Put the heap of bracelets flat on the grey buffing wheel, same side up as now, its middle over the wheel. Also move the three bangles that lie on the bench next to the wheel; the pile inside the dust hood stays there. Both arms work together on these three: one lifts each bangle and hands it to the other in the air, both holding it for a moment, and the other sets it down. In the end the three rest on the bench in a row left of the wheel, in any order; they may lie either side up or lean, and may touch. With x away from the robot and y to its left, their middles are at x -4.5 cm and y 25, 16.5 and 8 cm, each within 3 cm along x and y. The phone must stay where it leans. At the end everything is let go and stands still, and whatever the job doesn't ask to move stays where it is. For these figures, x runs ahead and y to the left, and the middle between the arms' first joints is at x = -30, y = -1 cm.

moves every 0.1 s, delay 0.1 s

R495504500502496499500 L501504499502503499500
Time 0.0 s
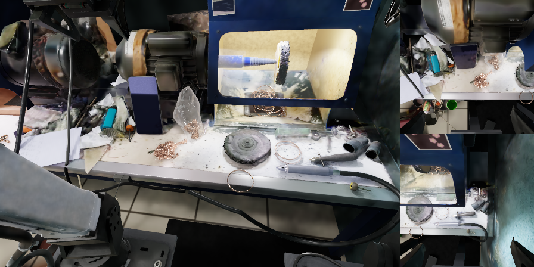C545 R578533327506587548599501485092 L455535346508590544599499483092

R491509500503492497500 L501508498503506498500
R487510499505488496491 L503510496504508498500
R483507498507485495491 L504507494506510497500
R480513499508481494488 L506512494508513495500
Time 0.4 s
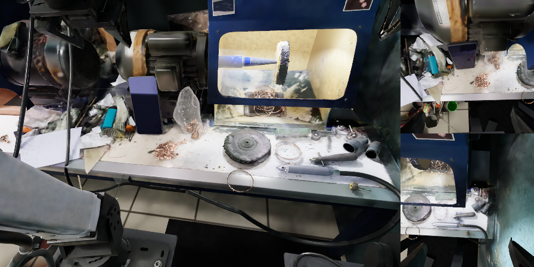C545 R576538327505586550600499492083 L455539346511589545598499478092

R477521501507477493492 L508520495508516494500
R476527501507475493488 L510525495507519494500
R475528502507474492491 L512526495507521494500
R475528501507473492488 L513526495508522494500
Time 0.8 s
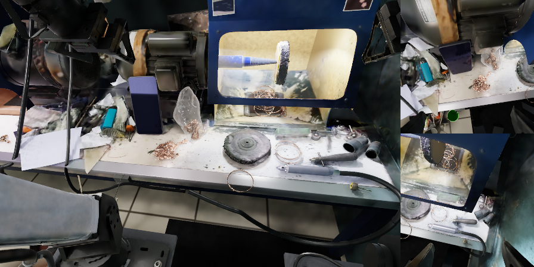C545 R571548328500582557599491512067 L455549345521586547594496465092

R474528501507473492492 L513525495509522493500
R474528501507473492488 L513524496509522493500
R474528501507473492491 L513523496509522493500
R474528501508473492487 L514525497509522492500
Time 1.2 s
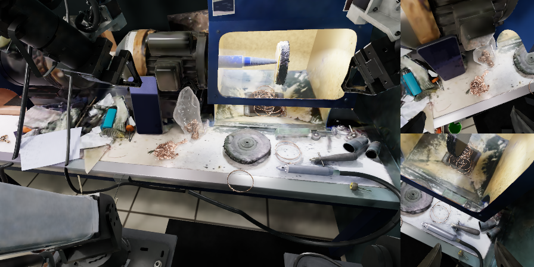C545 R565559328493579561592482534051 L457560344534582546586493449092

R474528501508472491491 L513527497509522492500
R474528501508472491488 L513527497509522492500
R474528501508472492492 L513527498509522492500
R474531501507473492488 L513526498510522492500
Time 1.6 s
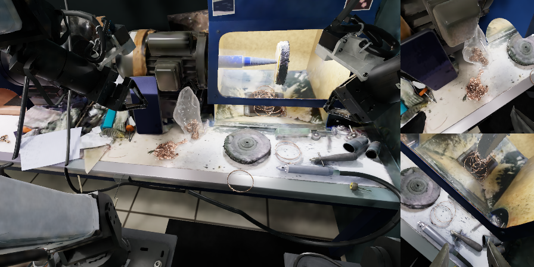C545 R558570330484575564579472554035 L459570343547577542574492433092

R474533500506473493491 L512524497510521492500
R480522499504480495495 L510514498509516493500
R480522499504480495491 L509514498509516493500
R478522502506478494492 L509517499510517492500
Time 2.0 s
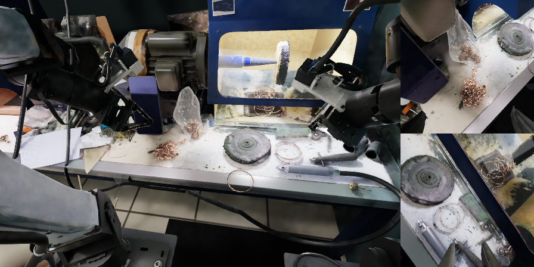C545 R553580330476574563565464567022 L461578343557573537561492421092

R481531506505478494493 L510524498510518492500
R485535510504480495500 L511525497511519492500
R489524507502486497500 L509514498510514493500
R493520507501490498500 L507511499509512493500
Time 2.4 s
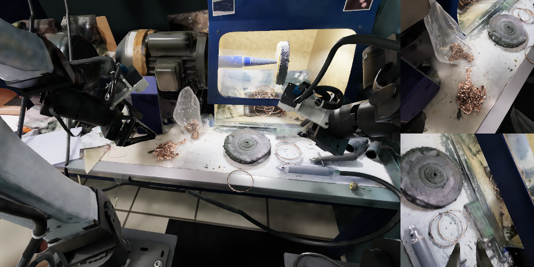C545 R550591333470574561551458575015 L464588341567568529547492412092

R496515511503492499500 L506508500509511494500
R498517511502494500500 L506510500508510494500
R498517507500495500500 L505509500508509494500
R497509504501496501500 L504504500507505495500
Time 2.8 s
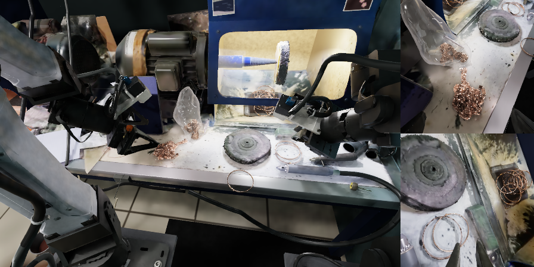C545 R550597337468573561546456577015 L465592341572565525537494407092

R498507503501497501500 L504504500506505495500
R497506502501497501500 L504504500505505495500
R498507502 L504505500505505494500
R498507501 L504504501505505495500
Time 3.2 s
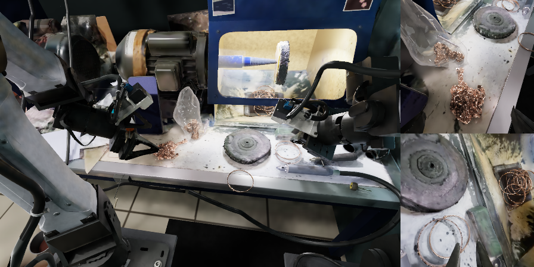C545 R550599338468573560545456578015 L465596340574563521532495405092

R498507501 L504503502506505495500
R498507501 L503504502506505495500
R498506501 L503503503506504495500
R498503500 L502499504505502496500
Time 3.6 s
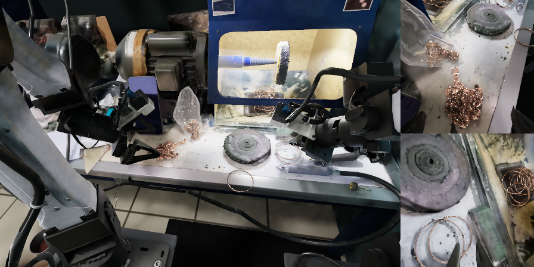C545 R550602338468573560545456578015 L466599339577562518526496404092

R498501500 L502496505505501496500
R498500500 L501495505504500496500
R498499500 L501495505504500496500
R498499500 L501495505504499496500
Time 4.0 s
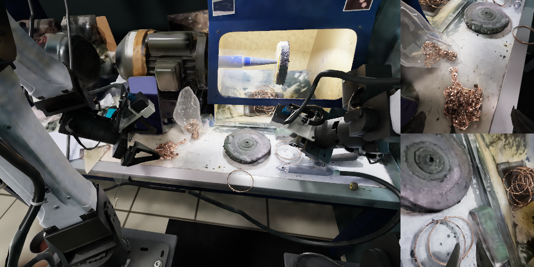C545 R550602338468573560545456578015 L466599339577561517525497403092

R498499500 L501494505504499496500
R498499500 L501495504503499497500
L500497503
L500498502
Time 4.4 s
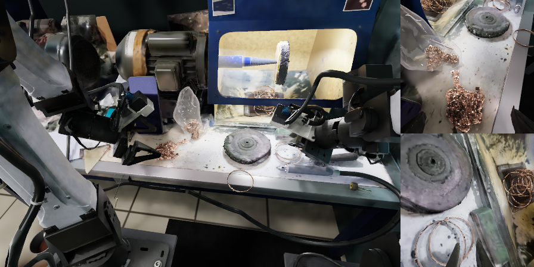C545 R549602338466573560544456578015 L467598340579559519525499403092

hold
hold
hold
hold
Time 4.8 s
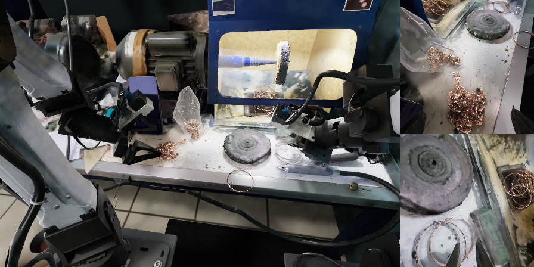C545 R549602338466572560544456578015 L467598340579558520525499403092

L509511498498500500500
L520522495495501499500
L520520489492500497500
L519519486489500496495
L513517492493499498495
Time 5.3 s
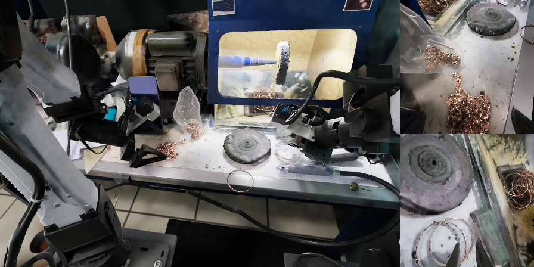C545 R549602338466572560544456578015 L469603341579558521525501403090

L512519493494500498500
L510519490493500498500
L504512495496500499500
L500504500499500500500
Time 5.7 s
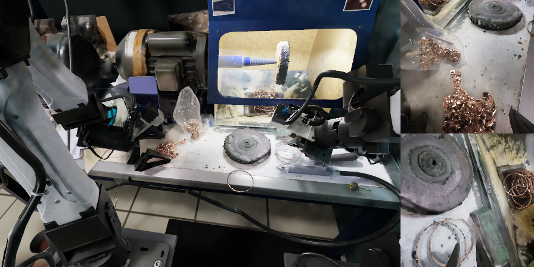C545 R549602338466572560544456578015 L470608342579558521526500403088

L500501500500500500495
L501500500499500500495
L501500500499500500492
L502500500499501500492
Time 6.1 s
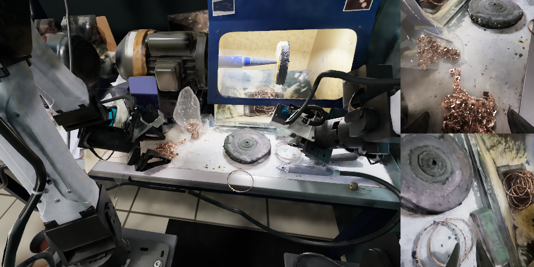C545 R549602338466572560544456578015 L470608342579558521526500403081

L502500500499501500492
L502500499499500500492
L502500499499500500492
L501501498499500500492
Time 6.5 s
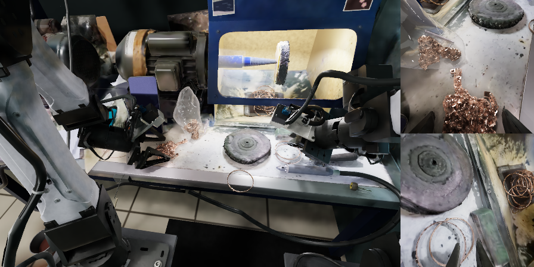C545 R549602338466572560544456578015 L470608342579558521526500403069

L501501499499500500492
L501501499499500500492
L500501499499500500492
L500500499499500500492
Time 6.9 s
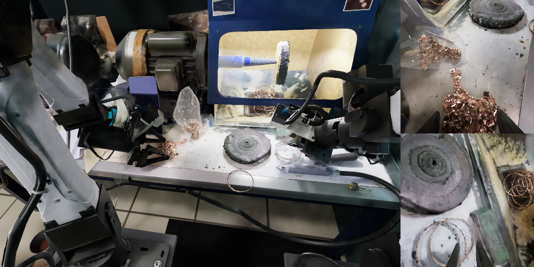C545 R549602338466572560544456578015 L470608342579558521526500403060

L500500499500500500495
L500501500500500500495
L499490489499500500506
L499480478498500500500
